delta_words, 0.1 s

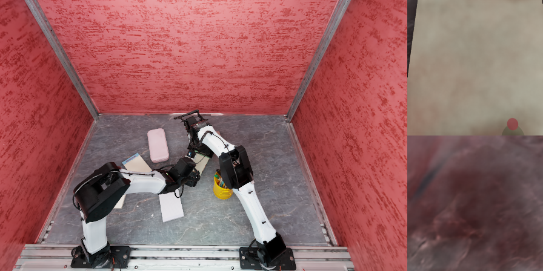R 6 866 587, 10 97 21, 91 0 -41, 88. L -53 849 463, 28 73 63, 91 0 -41, 70. Camera 882, 1 78 63, 100 -1 0

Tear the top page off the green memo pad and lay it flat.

R close 41 L right 1 down 8 away 2 tipaway 0 close 1
